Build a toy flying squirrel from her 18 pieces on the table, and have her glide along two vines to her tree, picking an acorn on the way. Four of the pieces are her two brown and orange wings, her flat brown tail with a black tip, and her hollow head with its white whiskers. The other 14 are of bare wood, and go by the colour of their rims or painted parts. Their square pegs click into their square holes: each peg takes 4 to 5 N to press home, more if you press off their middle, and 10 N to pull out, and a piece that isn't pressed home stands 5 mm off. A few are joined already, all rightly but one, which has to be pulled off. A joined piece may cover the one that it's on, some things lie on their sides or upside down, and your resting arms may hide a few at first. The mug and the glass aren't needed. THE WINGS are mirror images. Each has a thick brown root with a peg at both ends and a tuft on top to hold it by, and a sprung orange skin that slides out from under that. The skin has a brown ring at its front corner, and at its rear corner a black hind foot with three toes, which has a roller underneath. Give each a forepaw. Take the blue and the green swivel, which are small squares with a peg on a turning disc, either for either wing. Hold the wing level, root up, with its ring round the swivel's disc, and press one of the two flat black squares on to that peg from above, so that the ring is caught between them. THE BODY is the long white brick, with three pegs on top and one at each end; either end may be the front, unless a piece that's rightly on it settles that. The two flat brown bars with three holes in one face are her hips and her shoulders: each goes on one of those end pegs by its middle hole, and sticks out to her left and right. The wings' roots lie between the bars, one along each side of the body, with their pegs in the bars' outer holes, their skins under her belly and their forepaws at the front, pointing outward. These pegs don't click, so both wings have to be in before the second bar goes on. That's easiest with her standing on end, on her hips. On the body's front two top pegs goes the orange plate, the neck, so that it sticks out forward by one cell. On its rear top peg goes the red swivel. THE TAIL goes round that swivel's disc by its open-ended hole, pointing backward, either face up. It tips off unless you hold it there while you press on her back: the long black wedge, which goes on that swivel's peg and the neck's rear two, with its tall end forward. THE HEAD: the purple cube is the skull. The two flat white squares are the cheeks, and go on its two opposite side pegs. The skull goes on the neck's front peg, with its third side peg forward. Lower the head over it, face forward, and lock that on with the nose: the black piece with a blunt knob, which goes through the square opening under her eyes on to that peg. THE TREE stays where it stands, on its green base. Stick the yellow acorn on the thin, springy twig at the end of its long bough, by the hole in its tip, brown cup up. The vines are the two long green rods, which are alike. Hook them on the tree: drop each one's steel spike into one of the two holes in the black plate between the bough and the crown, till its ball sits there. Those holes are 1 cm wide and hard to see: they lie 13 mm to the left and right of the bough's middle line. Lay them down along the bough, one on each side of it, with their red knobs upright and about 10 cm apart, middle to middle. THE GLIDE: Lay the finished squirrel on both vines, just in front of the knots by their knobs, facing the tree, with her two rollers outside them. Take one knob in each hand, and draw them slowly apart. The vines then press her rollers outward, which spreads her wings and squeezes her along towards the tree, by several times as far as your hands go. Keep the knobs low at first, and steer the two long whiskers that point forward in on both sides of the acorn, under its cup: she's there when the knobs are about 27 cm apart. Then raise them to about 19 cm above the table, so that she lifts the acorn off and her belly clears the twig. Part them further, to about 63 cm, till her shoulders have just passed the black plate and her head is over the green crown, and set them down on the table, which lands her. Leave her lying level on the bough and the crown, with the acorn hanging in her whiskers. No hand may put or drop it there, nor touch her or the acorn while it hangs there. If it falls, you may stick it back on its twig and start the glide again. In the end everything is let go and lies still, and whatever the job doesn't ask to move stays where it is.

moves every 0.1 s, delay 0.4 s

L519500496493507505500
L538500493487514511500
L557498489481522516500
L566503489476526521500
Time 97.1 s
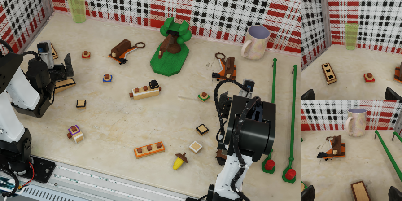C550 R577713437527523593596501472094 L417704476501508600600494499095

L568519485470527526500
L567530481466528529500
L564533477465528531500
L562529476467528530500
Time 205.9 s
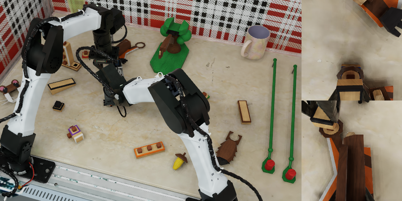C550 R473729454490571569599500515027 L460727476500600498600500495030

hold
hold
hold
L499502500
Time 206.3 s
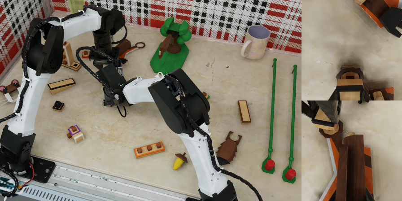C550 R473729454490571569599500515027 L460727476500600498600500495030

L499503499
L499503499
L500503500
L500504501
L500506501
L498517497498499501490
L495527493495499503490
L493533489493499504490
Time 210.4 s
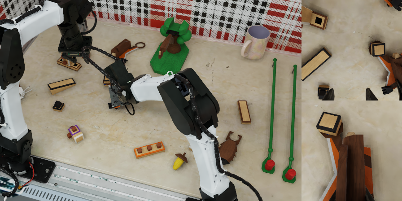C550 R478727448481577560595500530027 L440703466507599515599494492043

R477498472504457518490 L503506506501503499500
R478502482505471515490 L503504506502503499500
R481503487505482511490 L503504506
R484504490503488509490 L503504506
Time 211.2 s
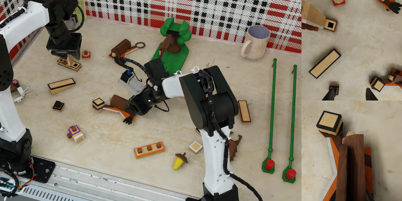C550 R481730437434572521549519585027 L435699465510597522599493487043

R494501493500496503490 L502504505
R494501493500496503490 L502504505
R495501494500497503490 L502503504
R494501493500496503490 L502503504
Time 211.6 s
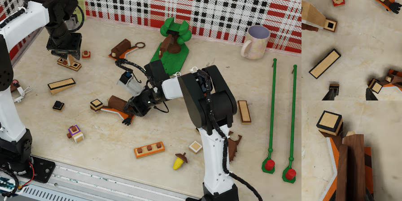C550 R479731437431570520545520587027 L435699465510597522599493487043

R494501493500496503490 L502503504
R495501493500496502490 L502503504
R495501494500497502490 L501503504
R494501493500496503490 L501503504
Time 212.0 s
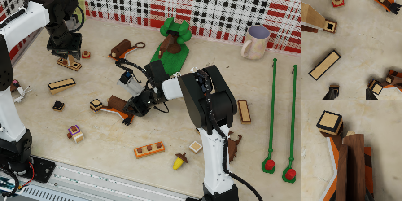C550 R479731437431569520545520587027 L435699465510597522599493486043

R495501494500497503490 L502503504
R495501493500497502490 L501503504
R495501493500496502490 L501503504
R495502493500497502490 L501503503
R495501494500497502490 L501503503
R495501494500497502490 L501503504
R495501493500497502490 L501503504
R495502493500497502490 L502502504
R495501494500497502490 L502502504
R495501493500496502490 L502502504
R495501493500497502490 L502502504
R495501494500497502490 L501502504
R495502493500497502490 L501502503
R495502493500497502490 L501503502
R495501494500497502490 L500503502
R495501493500497502490 L500503501
R495501494500497502490 L500503501
R495502493500497502514 L508503495493491499486
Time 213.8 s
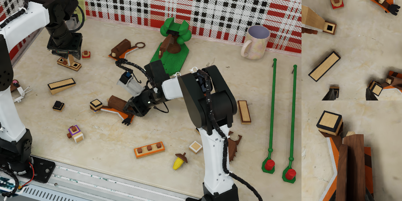C550 R479731437431569520545520587027 L435699466510597523599493486043

R495501493500497502514 L516503489486481498486
R497498493500497502513 L527503482477468497492
R497488497502497504500 L535502475472460496500
R504478495502497503500 L535502467467453496500
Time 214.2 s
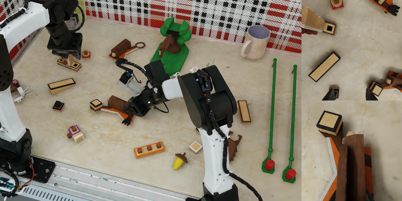C550 R479731437431569520545520587027 L435699466510597523599493486040

R511468494502497503500 L533502462464449496500
R519458491502498503500 L532501459462447497500
R525448494504500504500 L533501459461447497500
R531442498505505504500 L536502458460447497500
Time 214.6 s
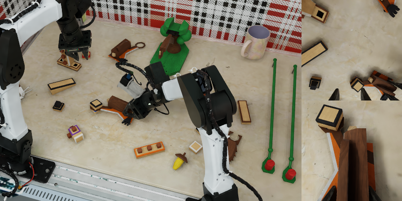C550 R480733436432571519545521587040 L445699464511599509599488512030

R535443498505509503500 L537503459460448497500
R543450498504516501500 L535514462463453498500
R552456498502522498500 L533525466467459498500
R557459500501528496500 L526531471475471500500
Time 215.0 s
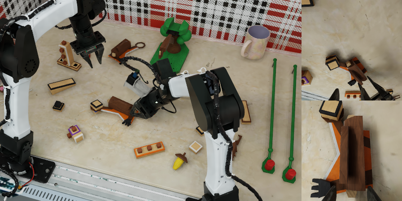C550 R488727433435574517548522585040 L456700457519597485581493558030

R560460502501531495500 L521527480484482500500
R561461502501532495500 L517516489492489499500
R563463502501532494500 L512511492494493499500
R558466502501526496500 L506506492495495500500
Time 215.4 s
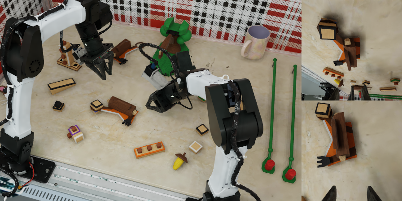C550 R503716431442576528562520575040 L466706447532589467552513585030

R553466503502520497500 L503502492495496500500
R533468506505511500500 L501501492495497501500
R514470508508505501500 L500499491494497501500
R500473508509501502500 L499499491494498501500
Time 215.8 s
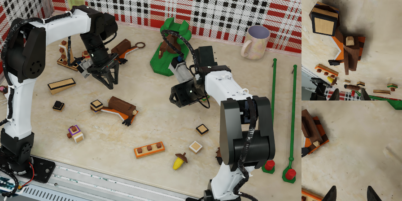C550 R524709430460582540584516551040 L471712445536586465543517588030

R496473510510499502500 L499499490494498501500
R496472512511499502500 L499499490494498501500
R496472513512499503500 L499499490494498501500
R496472514512499503500 L499499490494498501500
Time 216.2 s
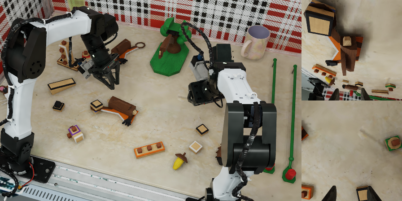C550 R536707429469586540592515537040 L471713445537586466542517589030

R496472514512499503500 L499499490494498501500
R495472513512499503500 L498499491495498502500
R495472514512499503500 L498499492496499502500
R495472514512499503500 L498499494497499502500
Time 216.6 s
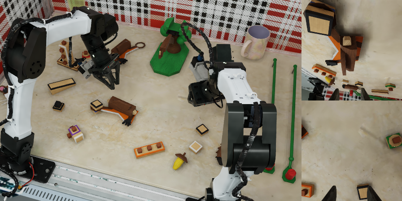C550 R536708428470587539592515537040 L471713445538586466542517589030

R495472514512499503500 L498499496
R495472514512499503500 L498499496
R496472514512499503500 L498499496
R496474513512499503500 L498499497
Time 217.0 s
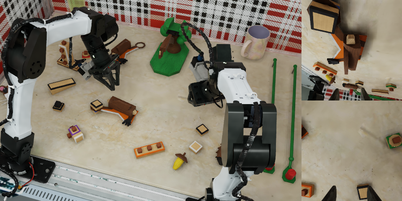C550 R536708428470587539592515537040 L472712444538585464541519589030

R496480510509499502500 L498499497
R495487508506499502500 L498499497
R496490507505499502500 L498499497
R496490507505499502500 L498499497
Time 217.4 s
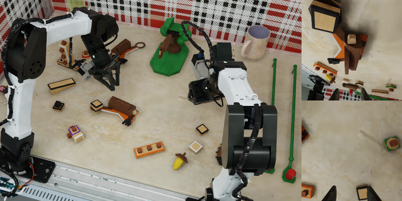C550 R536705429469585542592514538040 L472712444538585464541520589030

R496490507505499502500 L498499497
R496490507505499502500 L499500498
R496490507505499502500
R496490507505499502500
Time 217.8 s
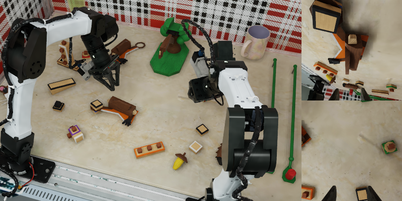C550 R536703430469584544591513538040 L471712443537585463540520589030

R497491507505499502500
R497492505504499502500
R498495503503500501500
R499496502
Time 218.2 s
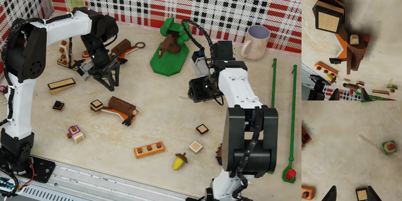C550 R536703430469584545591513538040 L471712443537585463540521589030

R499497501
R499498501
hold
L501502498500501500500
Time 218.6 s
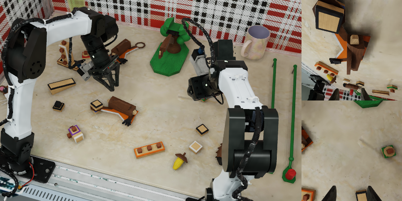C550 R535701431468582547591513539040 L471712443537585463540521589030

L503505497
L507513493499503500500
L509518493500504499500
L509516496501503499500
L509517499501502499500
L509517501
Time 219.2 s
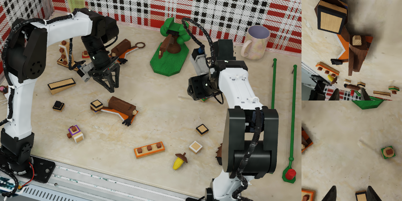C550 R535701432468582548591513539040 L471713442536585461541523588030

L509518501501501499500
L507516501
L507514502
L507515502
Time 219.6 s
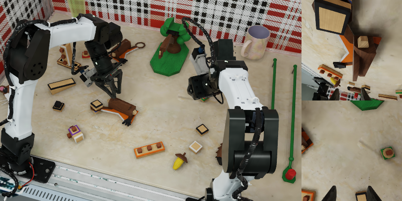C550 R535700432468581548591513539040 L473717438535585460544523587030

L506516501
L506515501
L506514502
L506513503
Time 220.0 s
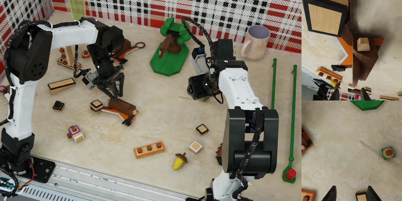C550 R535700432468581548591513539040 L474719437535585460545523586030

L505511503
L504510503
L503509504
L502509504
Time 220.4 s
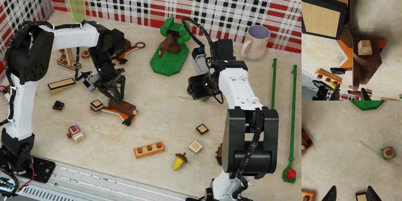C550 R535700432468581548591513539040 L475721436535585460545523586030

L502509503
L502509503
L502508503
L502508504
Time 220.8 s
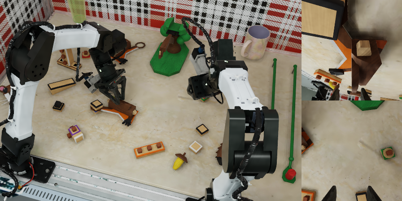C550 R535700432468581548591513539040 L476722436535585460545522587030

L502508504
L502508503
L502508503
L502508504
L502508504
L502508503
L502508504
L502508504
L502508503
L502508504
L502508504
L502508504
L502508504
L502508504
L502506503
L502503503
L502500502
L501500502
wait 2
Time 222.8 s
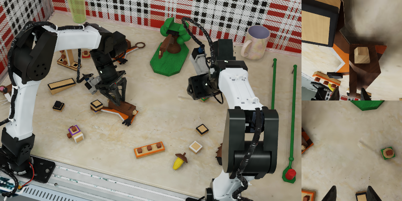C550 R535700432468581548591513539040 L476724436534585460545523586030

L501500501500500499470
L501500501500500500470
L501500501500500500488
L500499501500500500493
L500499501501500500493
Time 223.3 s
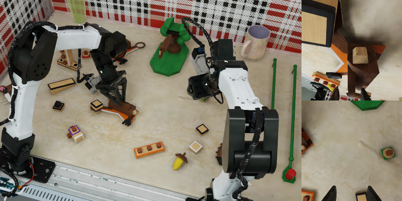C550 R535700432468581548591513539040 L476724437535585460545523587021

L500499501501500500493
hold
hold
L500492501
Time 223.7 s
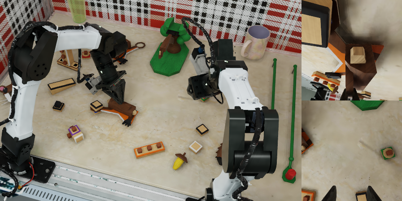C550 R535700432468581548591513539040 L476724437535585460545523586008

L499485501
L492474507505503496493
L485462514511506491493
L471455526523514483493
L458451539534519477493
L449454544542524477493
L449461546548527479493
L452465548552529485493
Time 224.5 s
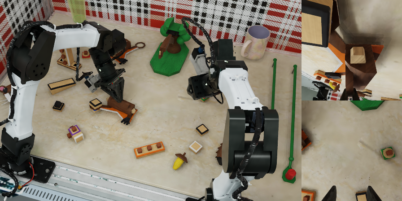C550 R535700432468581548591513539040 L475721438537585462548518586008

L454465550556530488493
L455462552559531494493
L454460554561530498493
L455458554563530504493
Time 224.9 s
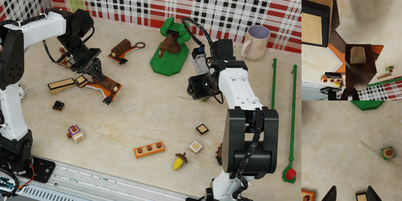C550 R535700432468581548591513539040 L458708451551585485559478577008

L454456555564528509493
L455454556565527515493
L454450558565526520493
L454448559565524526493
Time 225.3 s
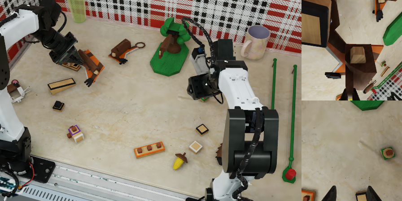C550 R535700432468581548591513539040 L441700464556582513571445544008

L452446560565522531493
L453453557560518533493
L454460555556515534493
L458479551546511529493
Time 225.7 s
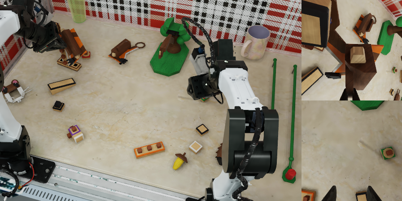C550 R535701432468581548591513539040 L426693477552575541582443500008

L461496548538507525493
L467517543529505518493
L472529538523503513493
L482523529520502510493
